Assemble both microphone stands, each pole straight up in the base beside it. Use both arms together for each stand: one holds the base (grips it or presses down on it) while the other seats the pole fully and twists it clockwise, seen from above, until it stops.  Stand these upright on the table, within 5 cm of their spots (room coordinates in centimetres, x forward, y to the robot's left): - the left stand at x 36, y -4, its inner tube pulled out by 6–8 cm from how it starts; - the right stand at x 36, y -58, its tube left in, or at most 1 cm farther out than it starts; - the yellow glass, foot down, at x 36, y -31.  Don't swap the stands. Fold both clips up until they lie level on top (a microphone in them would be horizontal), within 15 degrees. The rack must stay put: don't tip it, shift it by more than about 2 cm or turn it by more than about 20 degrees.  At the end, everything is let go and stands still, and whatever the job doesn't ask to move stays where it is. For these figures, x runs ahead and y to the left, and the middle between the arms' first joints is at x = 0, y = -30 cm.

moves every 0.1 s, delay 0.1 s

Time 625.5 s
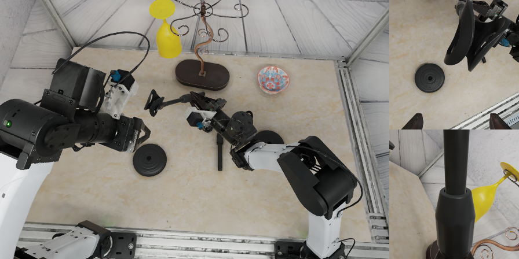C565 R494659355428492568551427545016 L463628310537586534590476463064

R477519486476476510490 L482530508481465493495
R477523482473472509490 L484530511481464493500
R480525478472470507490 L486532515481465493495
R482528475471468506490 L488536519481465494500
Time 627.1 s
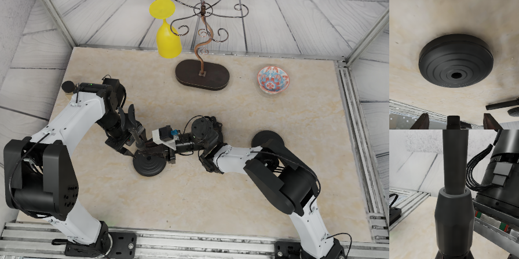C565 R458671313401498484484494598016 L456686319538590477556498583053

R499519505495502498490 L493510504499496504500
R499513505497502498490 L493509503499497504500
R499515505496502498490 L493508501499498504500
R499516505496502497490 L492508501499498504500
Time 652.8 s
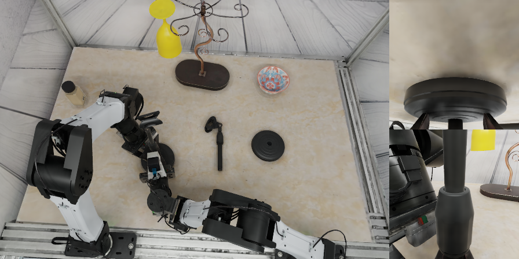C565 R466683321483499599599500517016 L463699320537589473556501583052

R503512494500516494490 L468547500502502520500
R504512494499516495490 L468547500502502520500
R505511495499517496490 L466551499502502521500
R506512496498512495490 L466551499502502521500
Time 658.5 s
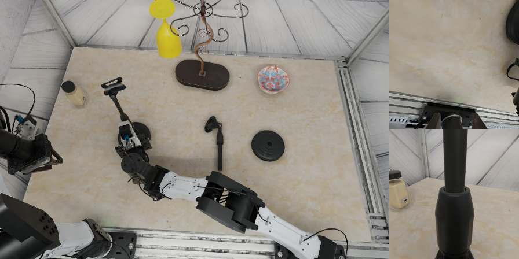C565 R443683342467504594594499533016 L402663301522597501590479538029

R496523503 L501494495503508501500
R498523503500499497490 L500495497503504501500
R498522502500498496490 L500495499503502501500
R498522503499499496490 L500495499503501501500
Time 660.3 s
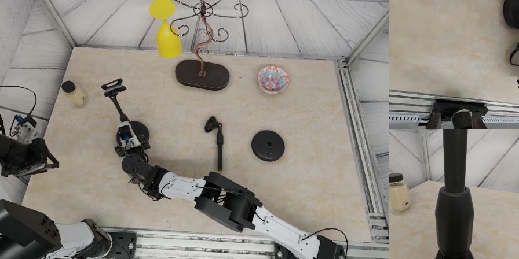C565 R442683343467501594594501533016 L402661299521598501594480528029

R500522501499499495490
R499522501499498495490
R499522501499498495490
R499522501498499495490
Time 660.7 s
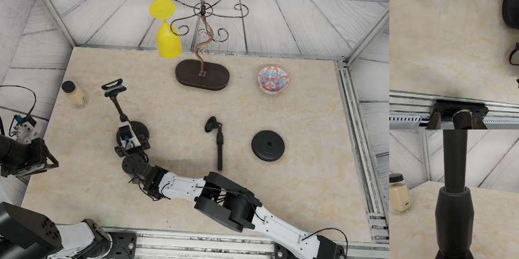C565 R442683343467500594594501533016 L402661299521598502594480528029

R499522500498498495490
R499522500498498495490
R499522501498499495490
R499514501499499496514
R500506501499499496500
R500499502499499496512 L502490512505500501500
R501488502 L503479523510500503500
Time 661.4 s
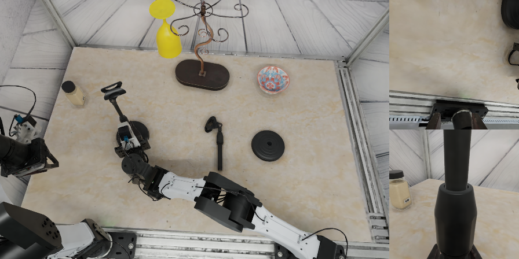C565 R442684343466502594594499534028 L402661299521598502594479528029

R502485501502500500520 L505462541518500506500
R502482500502500501520 L509451552523500507500
R502479500503501503530 L515446557525500507500
R502477500503501503520 L519444558526500505500
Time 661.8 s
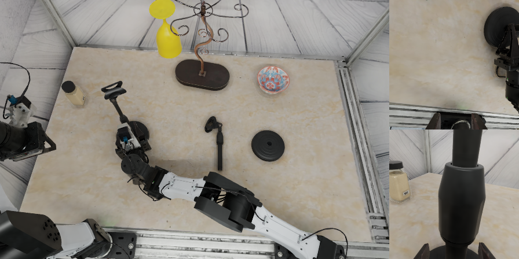C565 R442687343466505594594495535052 L403649310515597518596482521029

R507472486503501504510 L527446557525500503500
R512469472503500504500 L532447556524501501500
R529458472501501504500 L541452554522502498505
R541444476500502506500 L546457554520503496505
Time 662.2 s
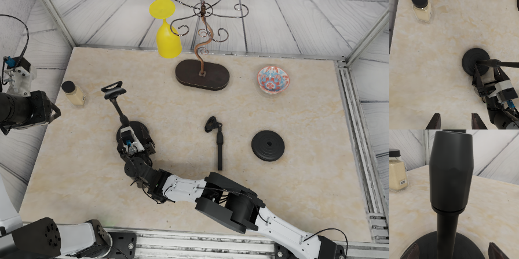C565 R446690338465510593593491535067 L413631326511590542598483511030

R555437500498504506500 L555466551517503494505
R564438521496506506500 L560471549514503493500
R571451533493506504500 L566480544511503493500
R577467535490506501500 L568486541508503493500
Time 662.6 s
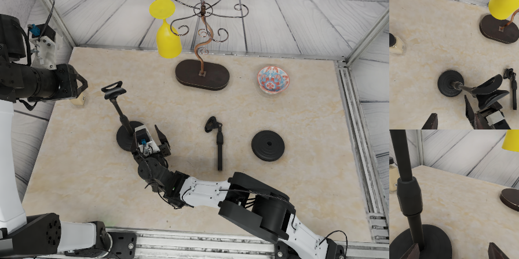C565 R465675338469516594594493533067 L435620340522581554597477496035

R576478527488505499500 L570498535505502495505
R572481518487503498500 L571505531502501495505
R572481513487502498500 L570515525500500497500
R571480510488502499500 L569519521499499498500
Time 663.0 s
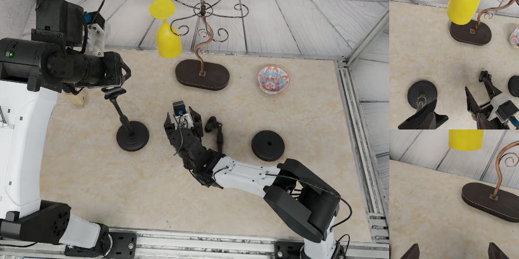C565 R489671348476529593596493526067 L457621345530581551595472487040

R573480507488503499500 L567526515497498500500
R575481506488504499500 L567531511496498500500
R574482501488503499500 L564536506496497502505
R574482497488503499500 L562540502495497503505
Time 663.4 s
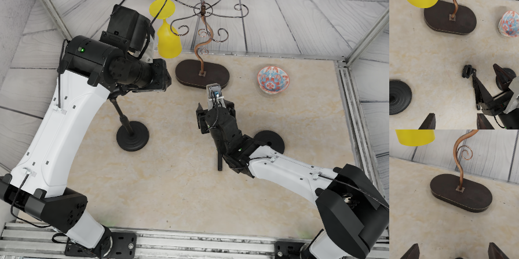C565 R514665353483541590598495521067 L480631345533585541594471484041

R573483491489503499500 L558546496494497505500
R573484487489503499500 L555552492493497507500
R572485480489503498500 L551558487492496509500
R571485476489502498500 L548561482492496510500
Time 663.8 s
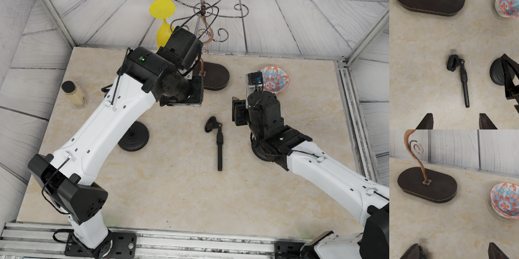C565 R543658352491553585599498512067 L501646339529591529595475483044

R569487469490502498500 L541566478491495511500
R567489464490502498500 L537568475490494512500
R563494457489502498500 L529571474487492514500
R559496452489502499500 L524572473485490515500
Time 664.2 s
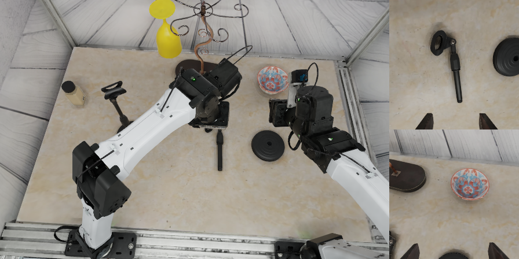C565 R568653344498561579600499503067 L515666329519597515597483485044

R553501445489502499500 L515566482489490512500
R549505440489502500500 L509556490493491508500
R537507444491501500500 L504534497498493504500
R528508451492500500500 L503521502500495502500
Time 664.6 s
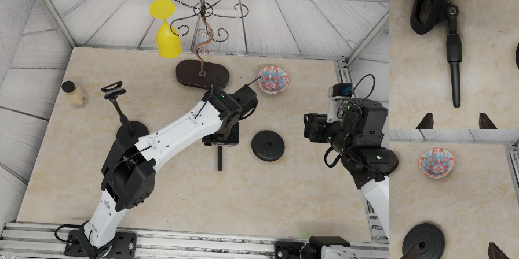C565 R589653327506568573600500493067 L518682323509600504599492492044

R512507470495497500500 L503514503501497501500
R502505485497495499500 L502513502501498502500
R497502496499495499500 L501514502500498502500
R498500499501496498500 L500514501500498502500
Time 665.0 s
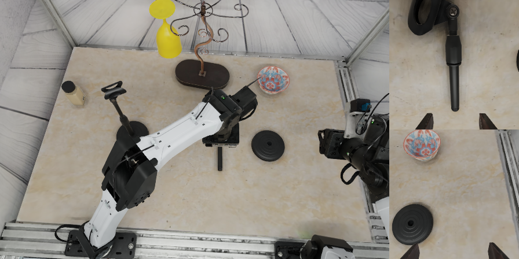C565 R593655320505573568600501492067 L519682324510599505599491493044

R499498501502497498500 L500513501500498502500
R500497502502498498500 L500514501500498503500
R500496502502498498500 L500512501501498503500
R500496502502498498500 L500512502501498503500
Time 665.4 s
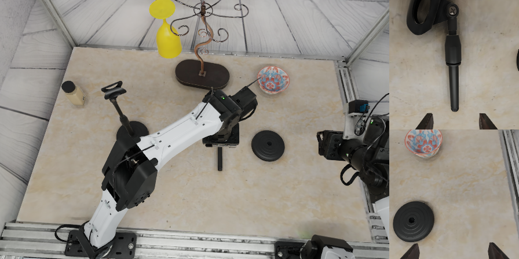C565 R592655319504573568600501493067 L519682324510599505599490493044

R500496502503498498500 L500512502501498503500
R500495503503498498500 L500512502501498503500
R500495503503498498500 L500512502501498503500
R500495503503498498500 L500512502501498503500
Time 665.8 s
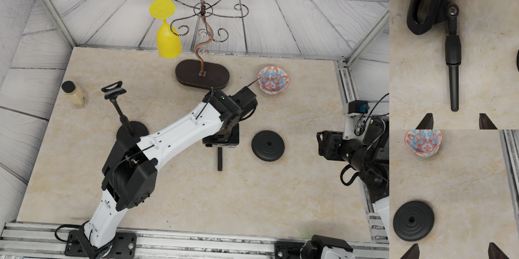C565 R592655319504574568600501493067 L519683324510599504599490494044

R500495503503498498500 L500512502501498503500
R500495503503498498500 L500509501
R500495503503498498500 L499505500
R501495503503498498500 L499502501
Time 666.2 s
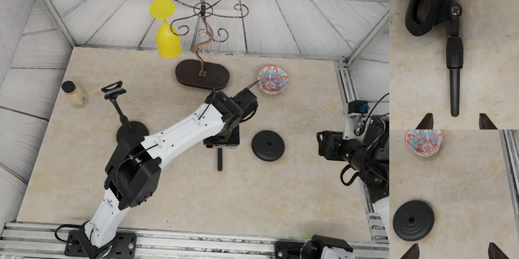C565 R592655319504574568600501493067 L519685324508600504600492495044

R501496502503499498500 L499502501
R501496502 L499501500
R501496502 L499501500
R501496502 L499502500
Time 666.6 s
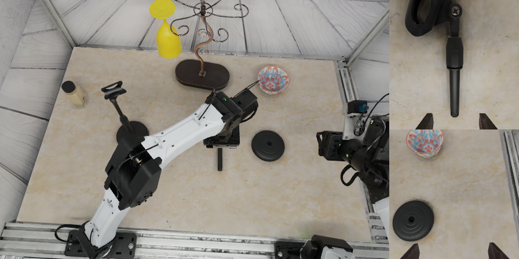C565 R592655319504573568600500495067 L520685324508600505600492496044

R501497502 L499501500
R501497502 L499501500
R501497502 L499501500
R501496502 L499501500
R501496502 L499501500
R501497502
R501497502
R501498502 L499501500
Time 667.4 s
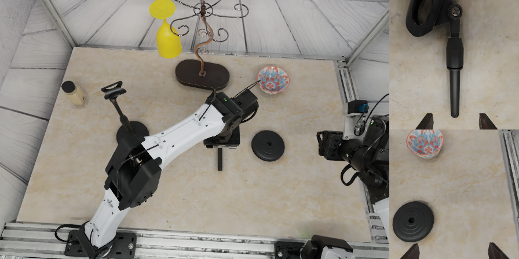C565 R592655320504572569600500495067 L520685324507600505600493495044

R501498501
R501498501
R490490505500494499500 L501513501498500502500
R480481508499489499500 L502524502496500504500
R461467512497480499493 L504536503495500506494
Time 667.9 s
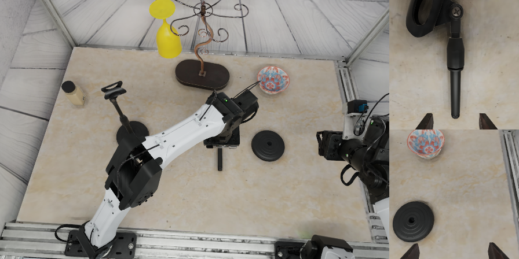C565 R590654320502573568600499498067 L519688324505600504600495496044

R449457514496474499493 L507538504495500506494
R439455508494469499491 L506528503496501503495
R436460500492468499494 L505519503
R434465490490467498494 L504512502
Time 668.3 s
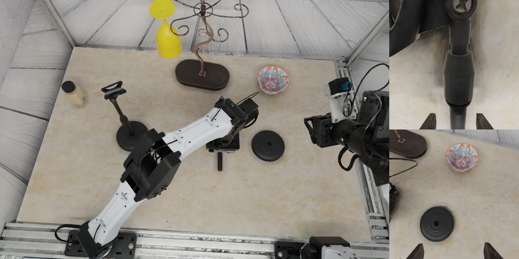C565 R575640326485573567597497524057 L520701325498600499600502496038

R434468483490466498500 L505511502
R437474478490467497500 L503510501
R440479475490468497500 L502506500
R456501484491478497500 L502503500499500500462
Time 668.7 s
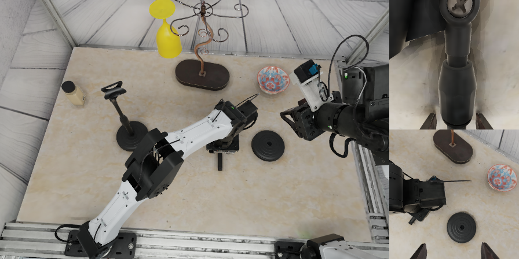C565 R553627323465576555583497556053 L521704325499600499600501496038

R470519495492487498500 L501502500499500500462
R487523499493495498500 L502502500499501499485
R494516501495498499500 L502502500499501499485
R496507502 L502502500499500499485
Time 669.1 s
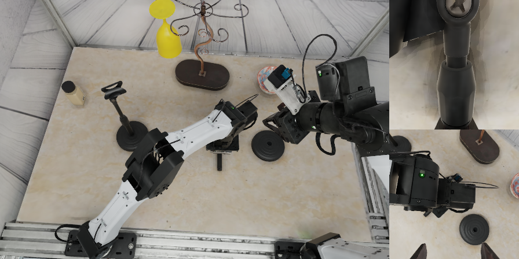C565 R544630321460581544574499568053 L520704325499600499600501496016

R497503501 L502502500
R497503501 L502487500
R497503501 L502472500
R497503501 L508457507505507494490
R497503501 L513447512510513490490
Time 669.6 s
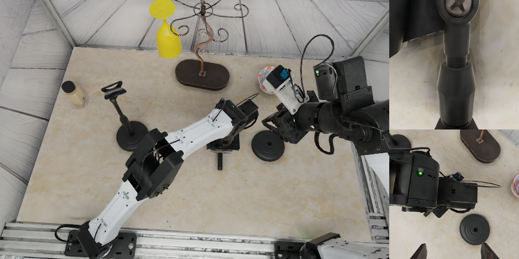C565 R544630321460580544574499568053 L521702326499600500600501495016

R497503501 L515449517516520486490
R497503501 L520445524521525481490
R498502500 L523448528526528479490
L528451532529530479490
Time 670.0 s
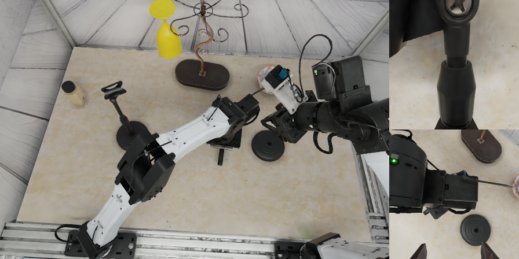C565 R543630321460581543573500568053 L523693329510599510597493476016

L529456532532531480490
L529458532533532481490
L528457530535532482490
L528453530537532482490
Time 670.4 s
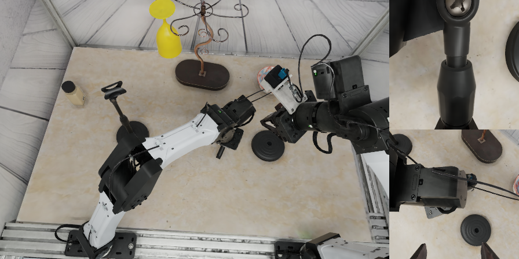C565 R543630321460581543573500568053 L527692332526593526584492446016

L526450530539531483490
L525448529541530483490
L524445528543529484490
L522444525544528484490
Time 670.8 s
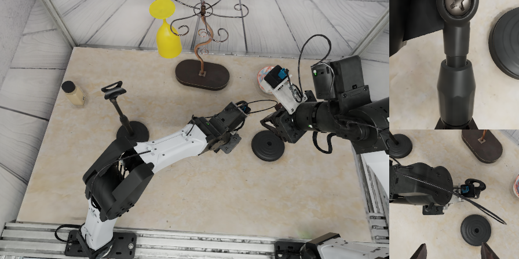C565 R543630321460581543573500568053 L528691335541583539564504424016

L521439523546527485490
L519435520547526485490
L518429518548524486490
L516424516549523486490
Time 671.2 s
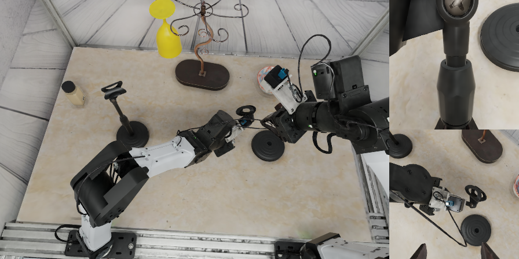C565 R543630321460581543573500568053 L528690336554568550543529415016

L514419513551521486490
L511415511552519486490
L508410508552516485490
L505405505552515485490
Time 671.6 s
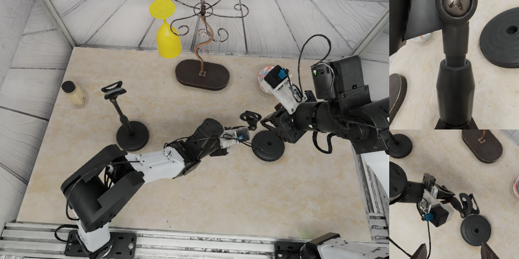C565 R543630321460581543573500568053 L528684337563550559528555422016

L504406504548512485490
L503409502544510485490
L504421502533507486490
L504434501524506487490
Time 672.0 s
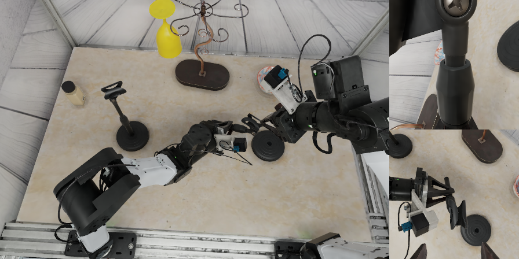C565 R543630321460581543573500568053 L528672337572526565521580444016

L504443502517504488490
L503449501514504488490
L503452501512503489490
L502454500511503489490
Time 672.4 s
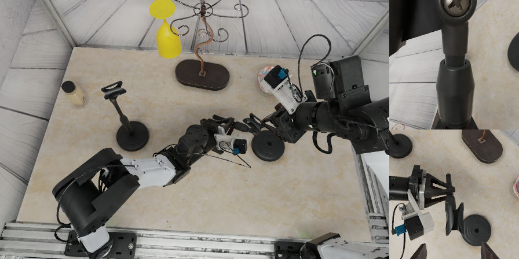C565 R543630321460581543573500568053 L528669337573522565521583449016

L502455500510503489490
L502455500510503489490
L502455500510503489490
L502455500510503489490
L502455500510503489490
L502455500510503489490
L502459501509503489490
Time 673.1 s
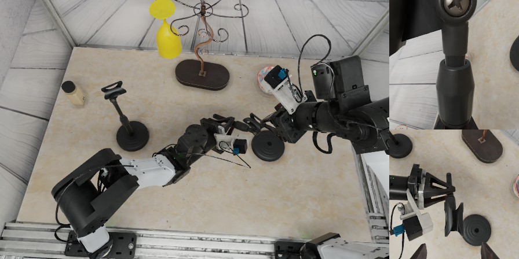C565 R543630321460581543573500568053 L528666337574519565522584450016

L502469501507502492490
L502484500504501495490
L502492500502501498490
L502494500
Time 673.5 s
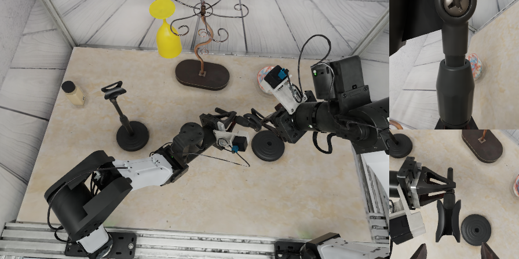C565 R543630321460581543573500568053 L528659337576511565527585454016

L502494500
L501494501
L501494501
L501494501
L501494501
L501494501
L501494501
L501494501
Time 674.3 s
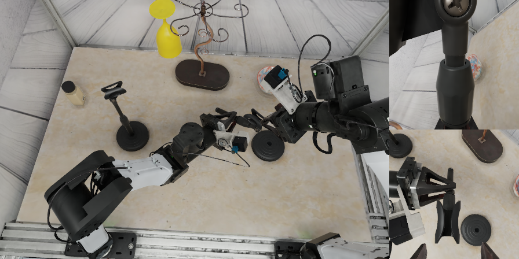C565 R543630321460581543573500568053 L529659337576511564526585455016

L501495501
L501496501
L501496501
L501496501
R495509504 L500496500
R489519508 L500496499
R484528512 L500496499
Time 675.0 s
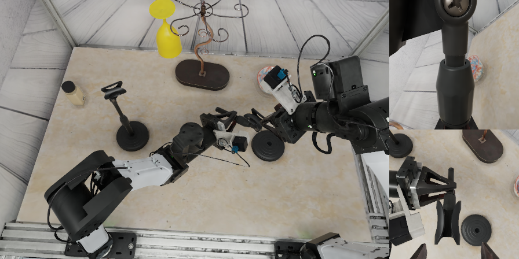C565 R541632321459581542572500569053 L529658337576510564527585455016

R483531517 L500497499
R487525521502503501495
R490520522503504501495
R494512518503504501500
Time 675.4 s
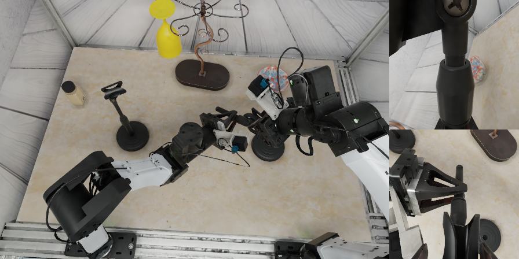C565 R536641323459582540571502571048 L528657337576509564527585455016

R497506513503504501500
R500502510502503500460
R501503508501503500460
R501504506500503500470
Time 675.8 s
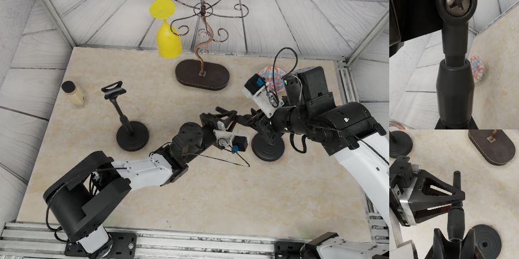C565 R535642325458581542571501570031 L528657337576509564527585455016

R501504506500502500470
R501504506500502499470
R501504506
R501504506
R501504506
R501504506
R501498506505502503490 L500500500495500496490
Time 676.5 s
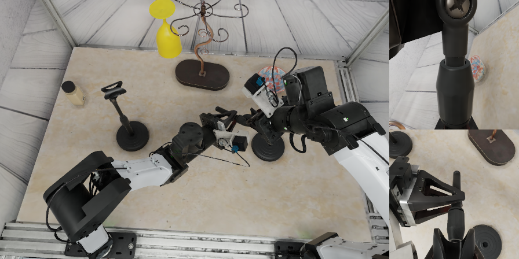C565 R535642325458581542572501570031 L528657337576509564527585456016

R501492506510502507490 L500500500490500493490
R499485506515502513490 L500499500485500488490
R499477507519502516490 L500497500481499482490
R496472510522502520490 L500495501478498479490
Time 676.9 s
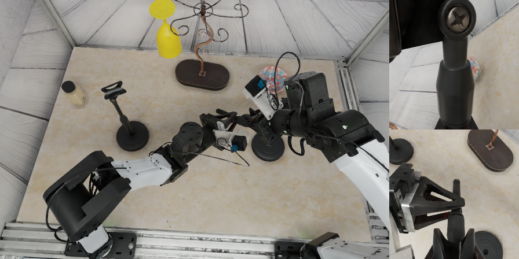C565 R534641325452573549571500570031 L529659336578511562530580448016

R494471513524502521490 L499495502475497477490
R492473515524502522490 L499495503475497476490
R493474517524503521490 L498495504475497476490
R493477517522502518490 L499495504477497477490
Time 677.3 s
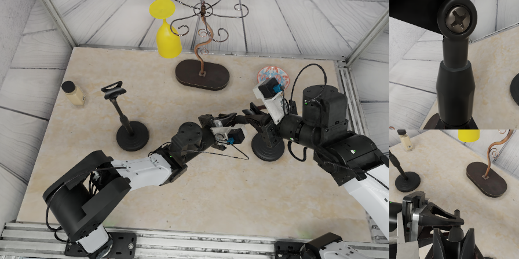C565 R532635327438549561572503570031 L528658336579510561544561434016

R495481516521502516490 L500496503479498479490
R498487512515502510490 L501497503485498484490
R502493507509502505490 L502499501490499489490
R504498505505502501522 L503500501494499493490
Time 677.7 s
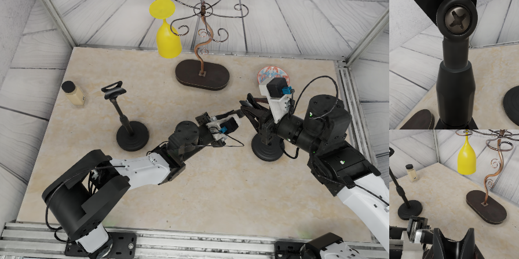C565 R529631330433530567571503570031 L527657337578507562554543427016

R504502504503503500522 L503501501496499495490
R505503504502503499519 L503502501497499496490
R504500503502502499500 L503505500498500498490
R507496498503501500500 L503508500
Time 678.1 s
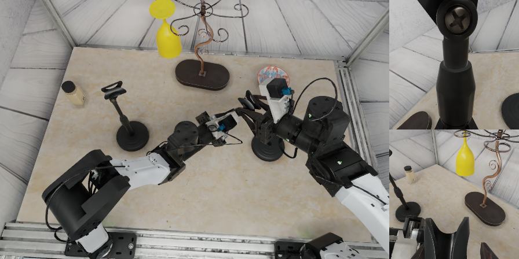C565 R530632331434531568572503569051 L527655337578505562556540427016

R510493493503501500500 L502509500
R517490484503501500512 L502511501
R523486476503501500512 L502511501497500501490
R529484468503500500506 L502512501497499501490
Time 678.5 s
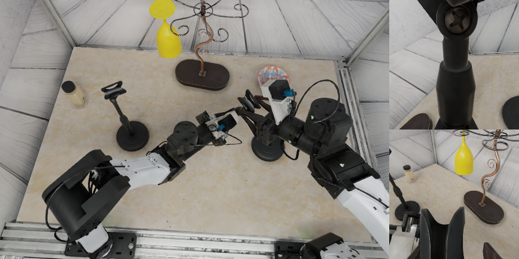C565 R532631329435530569573502568060 L527654337578503562556540427016

R529485465 L502512501497499501490
R525507472494501500500 L502512501497499501490
R520527481486503501500 L502512500497500501490
R522552488476508503500 L502512500497500502490
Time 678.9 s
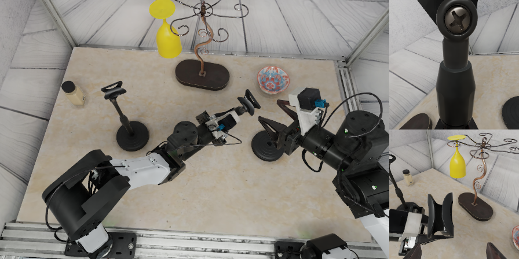C565 R542626322436528572575501566063 L527654337578503562556539427016

R527564491469513505500 L502512500497500502490
R532563493466517507500 L502512501497500502490
R533557495466520508500 L502512501497500502490
R535551500466523508500 L502512501497499502490
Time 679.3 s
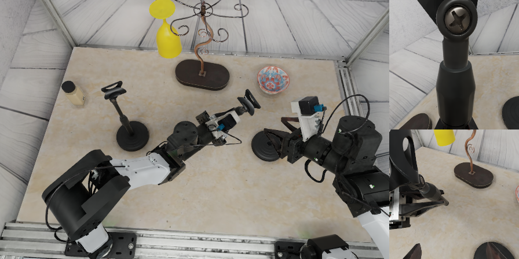C565 R551645321446549568584523550063 L527654337578503562556539427016

R535547501466524508500 L502512501497499502490
R536540506467526507494 L517513501494496499490
R536528510470527507494 L532514500491492496490
R535518517472528506495 L554517500488483491490
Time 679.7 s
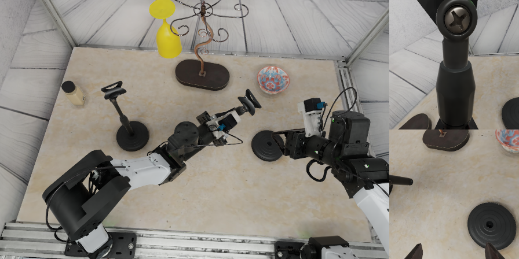C565 R561661323458570558590540516058 L531653337578501563558537427016

R535516519472528505500 L564525502485474488490
R533519520471528505500 L559534502484466487490
R532522519470528505500 L547539503484460486490
R528525516468528505500 L535546501484460485490
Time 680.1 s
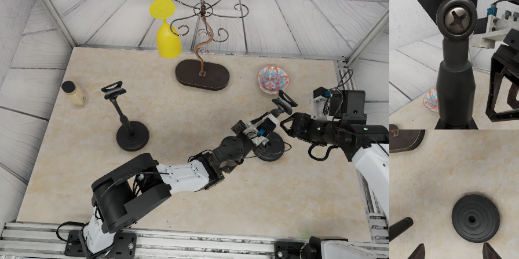C565 R570667332468583547589543485056 L554654333567496574573521435016

R524526514467527505500 L530552498484463484490
R517527508466526506500 L513562501487473490490
R510527504467526507500 L505568498491485497490
R499525495466524508500 L499557495494493503490
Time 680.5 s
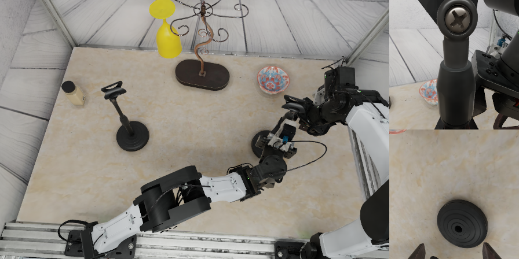C565 R577678341475594523577534446056 L566664332540496592592498460016

R495524485464523508500 L496540501496494503490
R489519476462522509500 L496525503498496503490
R483515470461521509500 L497520503498497502490
R481513469466517509500 L498521502498498503490
